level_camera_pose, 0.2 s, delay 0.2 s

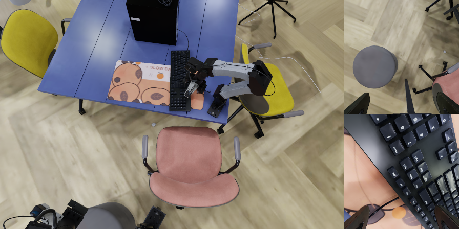R 117 1023 550, -26 96 2, -83 -24 51, 89. L -380 778 -111, -40 89 24, 53 1 85, 92. Camera 1074, 0 94 34, 100 0 0
R529756387474596502417476551089 L405694222460589524553501585092

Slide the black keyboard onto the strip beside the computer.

R526759386472596499418477552089
